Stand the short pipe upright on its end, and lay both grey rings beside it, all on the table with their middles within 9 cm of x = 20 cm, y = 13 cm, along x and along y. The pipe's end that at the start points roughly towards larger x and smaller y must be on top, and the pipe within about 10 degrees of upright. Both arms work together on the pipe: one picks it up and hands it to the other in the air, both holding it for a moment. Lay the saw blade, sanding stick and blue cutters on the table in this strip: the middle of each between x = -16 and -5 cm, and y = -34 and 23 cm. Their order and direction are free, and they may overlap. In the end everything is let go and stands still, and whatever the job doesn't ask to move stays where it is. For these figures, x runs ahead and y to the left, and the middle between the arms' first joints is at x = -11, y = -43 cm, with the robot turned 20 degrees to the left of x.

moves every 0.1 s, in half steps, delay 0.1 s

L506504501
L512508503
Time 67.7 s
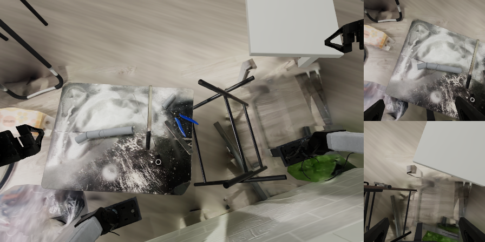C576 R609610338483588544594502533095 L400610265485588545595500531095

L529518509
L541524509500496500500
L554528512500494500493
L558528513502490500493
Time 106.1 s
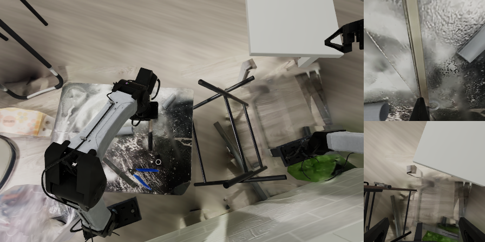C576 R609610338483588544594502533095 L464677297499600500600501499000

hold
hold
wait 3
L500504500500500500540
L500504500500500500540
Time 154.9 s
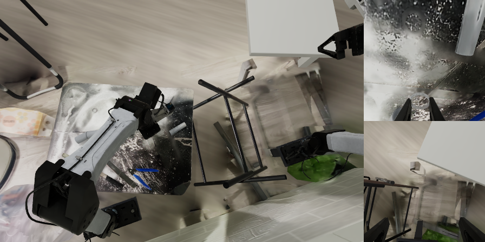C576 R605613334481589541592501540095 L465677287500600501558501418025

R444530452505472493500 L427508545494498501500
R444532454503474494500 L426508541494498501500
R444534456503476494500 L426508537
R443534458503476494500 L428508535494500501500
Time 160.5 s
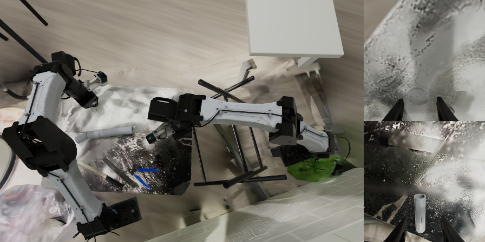C576 R489674284481598497446492584047 L401686316500600499571499430045

R506504499
R500496500
R498496500
R498496500
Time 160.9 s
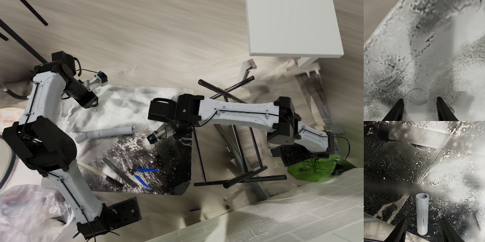C576 R490676284483599496446494584047 L401686316500600499571499430045

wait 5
R500506500 L500496500
R500514500500502502500 L500490500
R502532500500504500500 L500480500
R502544502 L500468500
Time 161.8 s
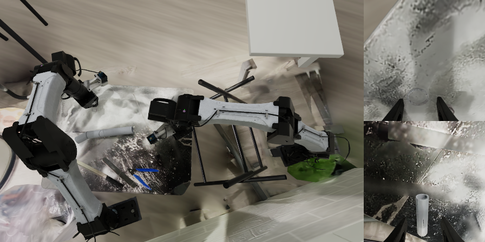C576 R490678284484599496446495584047 L401686316500600499571499430045

R496538502500506504500 L504450498502500500500
R494532503500506504500 L508436497506500499500
R492522503501506506500 L519422492516502500500
R490512503501506506500 L529408487522504501500
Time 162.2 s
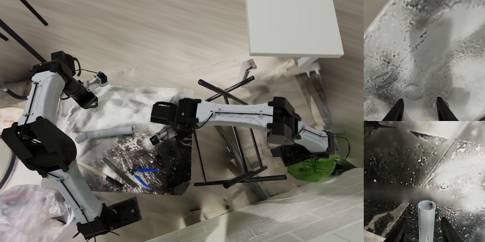C576 R491684284485599496446495584047 L402683314501600497571497430045

R494508503 L542406481530506500500
R496502502 L547408492538506499500
R500502502500504502494 L550418494540506497500
R502502502500504500494 L550422498542504497500
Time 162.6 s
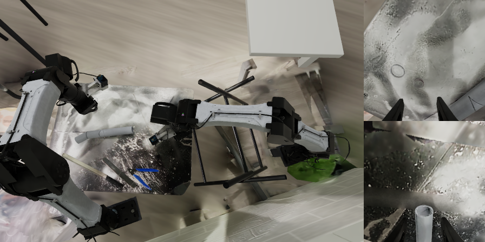C576 R490686284483598496446494584045 L408671306499600506569505428045

R502502502500504500488 L550422500544504497500
R502498502500504500488 L550420498544504497500
R502498502500504500488 L552418500544504497500
R502496502500502500488 L550418500544504497500
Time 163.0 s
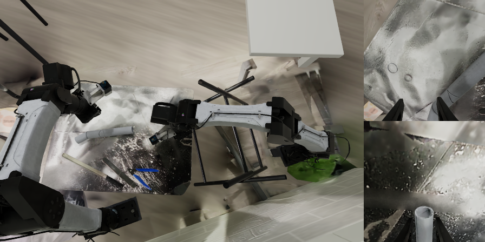C576 R490686284483599496447494585029 L416662300500598521566516426045

R500496502500500500488 L552420498542502495500
R500496502502500500488 L552420496542502495500
R500490502502500500489 L552418494542502495500
R500484502502500500494 L552418494542504495500
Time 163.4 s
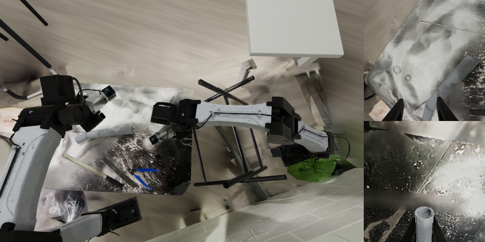C576 R491686284483599496448495585020 L425652295500593537563528428045

R500472502502500500494 L551416492542504495500
R498458502502500502494 L551418492540504495500
R496450502502500502504 L547422492538502496505
R494450501 L540430495534500496505
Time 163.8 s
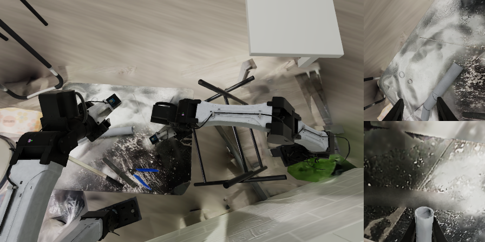C576 R491685284484599496448495585020 L435641289504585553560540431047

R494454501 L528438501530498496500
R496466500 L515454508524496497500
R498472500 L511458511522496497500
R496476500 L511460509520496498500
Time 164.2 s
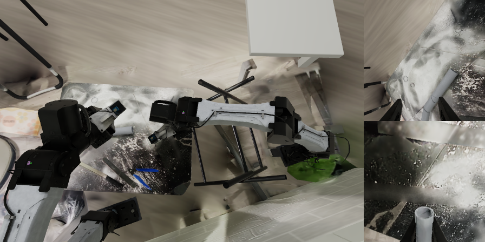C576 R491682284484599496448495585020 L439637287505580560559546434050

R496478500 L513458509520496498500
R494478501 L511456509520496498500
R494476501 L509458511520496498500
R494480501 L506464513518496498500
